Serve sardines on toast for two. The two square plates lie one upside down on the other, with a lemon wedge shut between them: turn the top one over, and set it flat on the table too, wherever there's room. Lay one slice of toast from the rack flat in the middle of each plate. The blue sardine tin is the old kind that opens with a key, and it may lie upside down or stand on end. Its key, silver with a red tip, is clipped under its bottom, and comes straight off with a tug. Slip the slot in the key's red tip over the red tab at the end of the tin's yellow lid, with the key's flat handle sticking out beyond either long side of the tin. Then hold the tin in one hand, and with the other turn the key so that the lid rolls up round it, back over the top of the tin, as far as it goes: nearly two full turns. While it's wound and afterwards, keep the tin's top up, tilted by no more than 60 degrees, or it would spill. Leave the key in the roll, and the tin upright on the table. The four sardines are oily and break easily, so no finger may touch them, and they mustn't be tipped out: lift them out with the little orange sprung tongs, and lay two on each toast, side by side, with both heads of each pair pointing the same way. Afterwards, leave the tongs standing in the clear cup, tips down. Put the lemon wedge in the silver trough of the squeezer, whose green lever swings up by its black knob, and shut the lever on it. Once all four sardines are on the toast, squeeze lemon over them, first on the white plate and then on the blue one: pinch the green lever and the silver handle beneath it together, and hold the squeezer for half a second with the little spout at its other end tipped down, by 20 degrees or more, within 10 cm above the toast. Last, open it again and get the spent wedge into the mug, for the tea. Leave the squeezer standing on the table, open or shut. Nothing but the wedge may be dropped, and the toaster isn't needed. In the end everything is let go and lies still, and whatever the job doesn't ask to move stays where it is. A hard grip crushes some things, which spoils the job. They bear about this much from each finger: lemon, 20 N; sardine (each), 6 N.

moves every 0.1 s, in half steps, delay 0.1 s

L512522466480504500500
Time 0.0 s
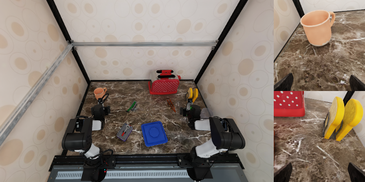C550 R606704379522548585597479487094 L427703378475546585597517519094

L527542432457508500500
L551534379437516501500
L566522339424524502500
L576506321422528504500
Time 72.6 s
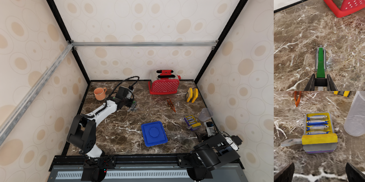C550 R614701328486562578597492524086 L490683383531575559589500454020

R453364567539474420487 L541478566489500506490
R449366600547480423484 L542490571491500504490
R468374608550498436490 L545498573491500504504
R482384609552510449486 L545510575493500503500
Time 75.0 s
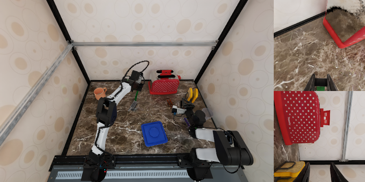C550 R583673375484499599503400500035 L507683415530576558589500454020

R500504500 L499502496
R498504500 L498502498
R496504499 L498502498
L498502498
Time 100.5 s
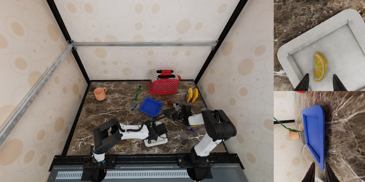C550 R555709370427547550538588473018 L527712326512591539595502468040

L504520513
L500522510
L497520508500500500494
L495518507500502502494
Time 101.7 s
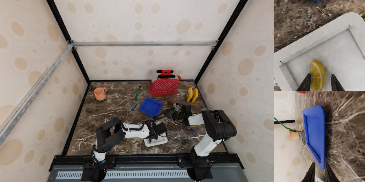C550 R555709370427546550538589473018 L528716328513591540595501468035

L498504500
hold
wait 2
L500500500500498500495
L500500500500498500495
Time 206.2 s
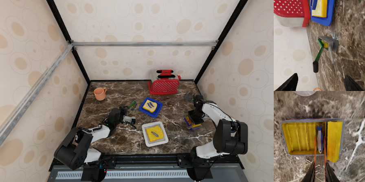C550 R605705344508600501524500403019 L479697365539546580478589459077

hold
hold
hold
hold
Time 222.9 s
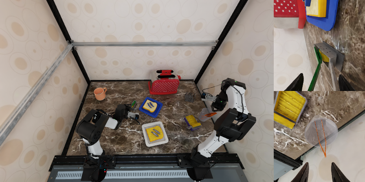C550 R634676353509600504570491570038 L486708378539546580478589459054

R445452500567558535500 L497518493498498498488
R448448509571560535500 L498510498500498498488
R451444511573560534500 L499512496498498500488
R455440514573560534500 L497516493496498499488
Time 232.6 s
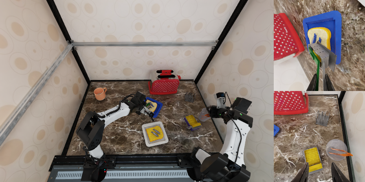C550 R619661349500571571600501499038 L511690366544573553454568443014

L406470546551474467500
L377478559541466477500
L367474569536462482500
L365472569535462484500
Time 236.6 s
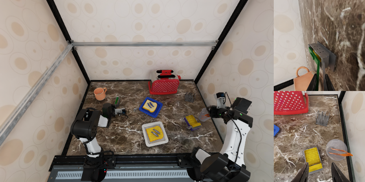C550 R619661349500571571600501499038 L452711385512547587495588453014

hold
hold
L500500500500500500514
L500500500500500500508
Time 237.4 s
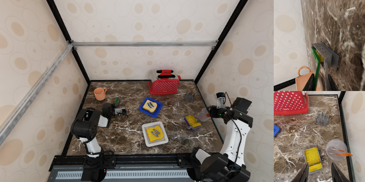C550 R619661349500571571600501499038 L452709386512545588495589455022

L501508496
L500502500494500501528
L501492504491500502528
L501484508492500501533
L501478508494500501519
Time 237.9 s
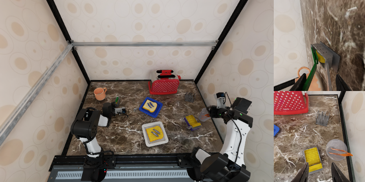C550 R619661349500571571600501499038 L452709387512547588495588453058

L499478484494500501510
L495482458491500502500
L490480419486498499500
L484484387480496500500
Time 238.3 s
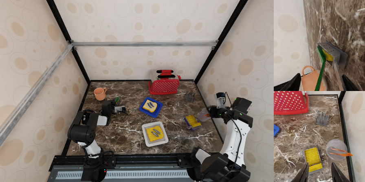C550 R619661349500571571600501499038 L452703384512547588495589454068

L480488374471476482500
L478490378464458465500
L479496390459444448494
L483504395455438437494
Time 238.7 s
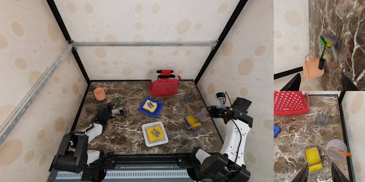C550 R619661349500571571600501499038 L449692369508549587513586450066

L486510412454436431495
L490500431458434427500
L495494460463432426494
L498494477465432424494
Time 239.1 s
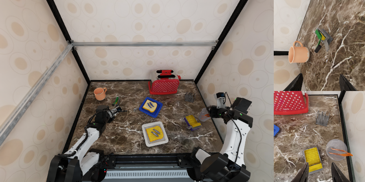C550 R619661349500571571600501499038 L449689360504560580554566448059

L500504500465432424495
L505514517465432422500
L506520532467434425490
L507518542469434423494
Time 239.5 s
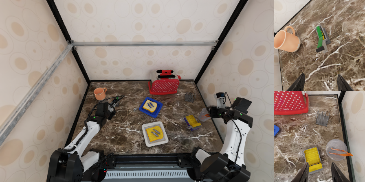C550 R619661349500571571600501499038 L451688364504570571587533463050

L505520548477444435495
L505526552483452448500
L506532534488470467500
L506528523491482480500
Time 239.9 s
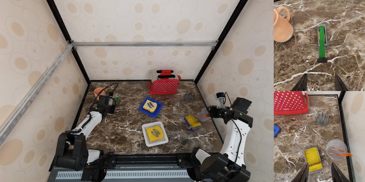C550 R619661349500571571600501499038 L451693372506577564599505484046

L504510513498490489500
L502498509501494494500
L501494506
L501494504
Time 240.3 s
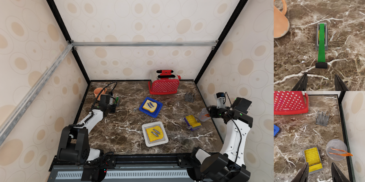C550 R619661349500571571600501499038 L452695373507577563599501487046

L499496504
L500496502
hold
hold
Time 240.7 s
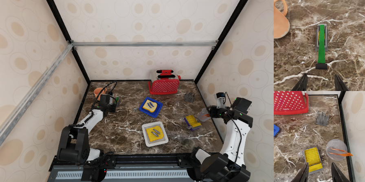C550 R619661349500571571600501499038 L452694374507577564599501488046

hold
hold
hold
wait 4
L501508506500500502494
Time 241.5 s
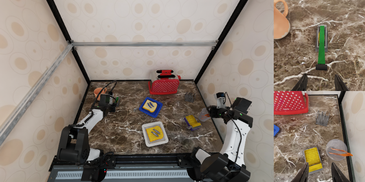C550 R619661349500571571600501499038 L452694374507577564599500488046

L501512514500502502494
L503514519500502502493
L504510521
L504504523
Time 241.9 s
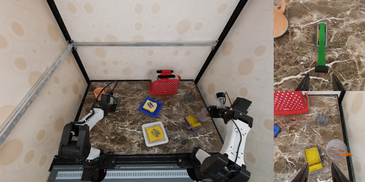C550 R619661349500571571600501499038 L452698375507579561599500488037

L505502525506502501500
L504500523506502501500
L505498519506502501500
L503498517508502501500
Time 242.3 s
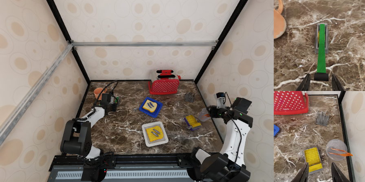C550 R619661349500571571600501499038 L452699377507579561599500488037

L504496513506502501500
L502496511506502501500
L502496509
L502496509
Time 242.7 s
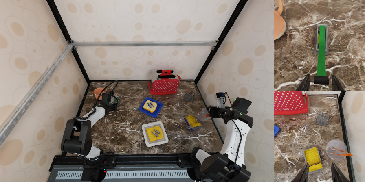C550 R619661349500571571600501499038 L452699378507578562599500488037

L503496507
L503496507
L503498505
hold
hold
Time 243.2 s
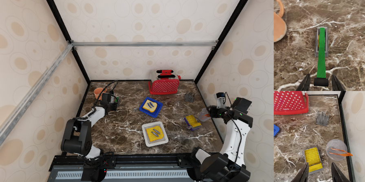C550 R619661349500571571600501499038 L453698379507577564599500488037

hold
L498504498
L498504498
L498504498
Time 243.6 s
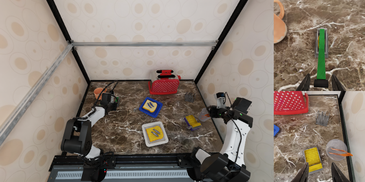C550 R619661349500571571600501499038 L453698379507576564599501488037

L501504496
L500502498
L498502498
L498502498498500500477
L500502498498500500477
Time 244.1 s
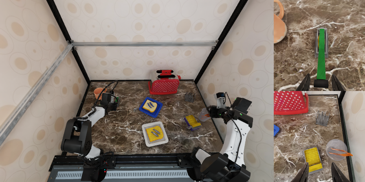C550 R619661349500571571600501499038 L453698379507577564599501488026

L501502496500500500487
L500502498500500500493
L498502498498500500493
L498502498498500500493
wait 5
L500502498500500500504
L502502498500500500490
hold
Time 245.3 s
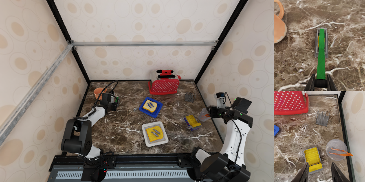C550 R619661349500571571600501499038 L453698379507577564599501487020

L502490500496500499504
L503480505492500501500
L507452528492500501500
L511426553
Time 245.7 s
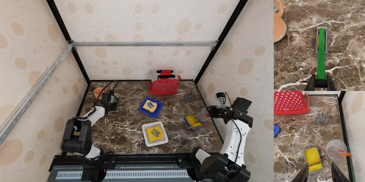C550 R619661349500571571600501499038 L453697380507579561599501487020

L512416577
L513420586502498498500
L514440590
L514454592
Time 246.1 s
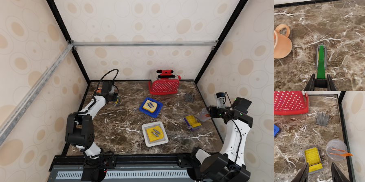C550 R619661349500571571600501499038 L454683395507577563599501487020

L514470598
L516482603498500500500
L516498603
L516510603
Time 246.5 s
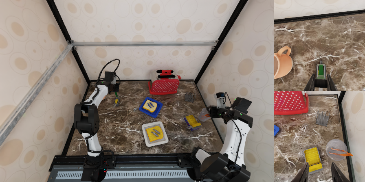C550 R619661349500571571600501499038 L457678413507577563599501487020

L514520590500498500500
L512524577
L507520550
L505514538500500500500
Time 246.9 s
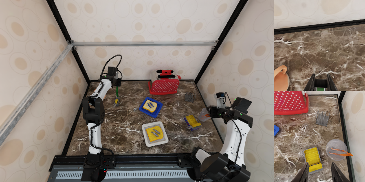C550 R619661349500571571600501499038 L459682427507577564599501487020

L505506519
L502502509500498500490
L501500504500498498504
L501500504
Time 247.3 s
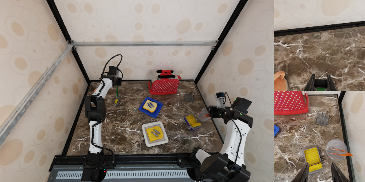C550 R619661349500571571600501499038 L459683429507577563599501487020

L501500504
L501500504
L501500504
L501500504
L501500504
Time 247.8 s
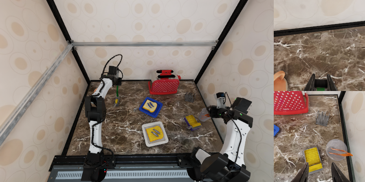C550 R619661349500571571600501499038 L459683429507577563599501487020

hold
L502498502500500500490
L502498500500500500504
hold
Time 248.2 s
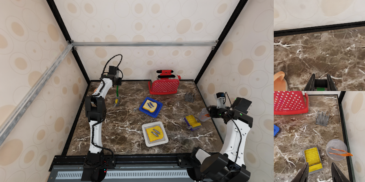C550 R619661349500571571600501499038 L459683429507577563599501487020

hold
hold
L502498500502500500525
L502498500502500500525
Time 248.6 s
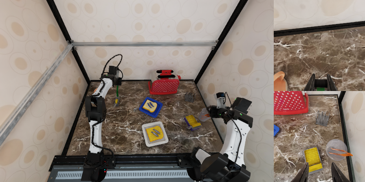C550 R619661349500571571600501499038 L459683429507577563599501488028

L500498500502500500516
hold
hold
hold
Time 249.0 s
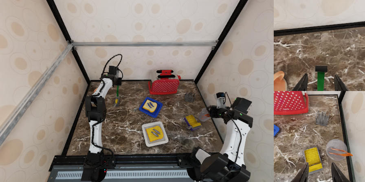C550 R619661349500571571600501499038 L459683429507577563599500488044

L499482486
L499464473
L494446434512488478500
L492420401524474456500
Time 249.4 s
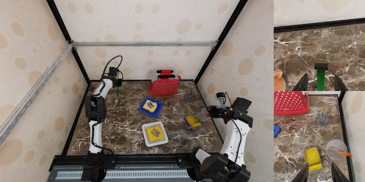C550 R619661349500571571600501499038 L459686425507579561599499489044

L486422365528458436500
L485420369534448425500
L480446378533442419500
L474470385528438416500
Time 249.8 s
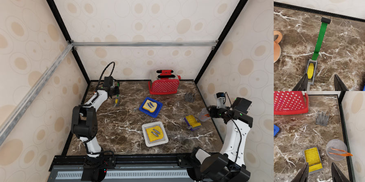C550 R619661349500571571600501499038 L457682397514572568595471510044

L479486407526438411500
L482490421526438411500
L485496448529438410500
L484500465531436410500
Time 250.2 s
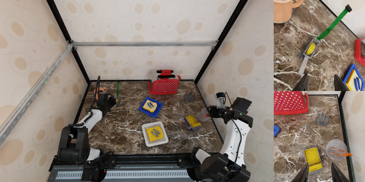C550 R619661349500571571600501499038 L454688378517561577570437534044

L486510477529436410500
L485516483527436409500
L490520500520446424500
L497528516514456437500
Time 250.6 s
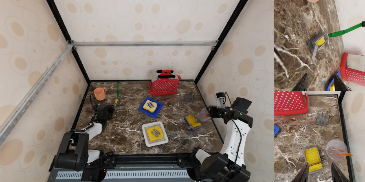C550 R619661349500571571600501499038 L452698371515552584527416547044

L499522530510470459500
L498514532506480477500
L495492528508488487500
L496482522509494494500
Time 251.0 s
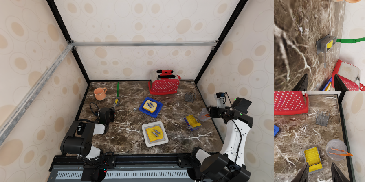C550 R619661349500571571600501499038 L452706373513551585508414551044

L496476520509496498500
L497480518508496499500
L495482515506496499500
L496484513506496501500
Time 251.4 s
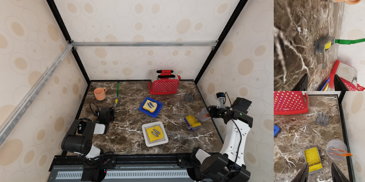C550 R619661349500571571600501499038 L452704374513549586506413549044

L496488511
L497494508
L499498504
hold
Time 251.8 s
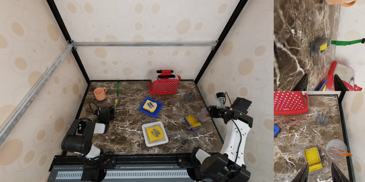C550 R619661349500571571600501499038 L452703376511547587506412547044

hold
hold
hold
L503510519
L506516534
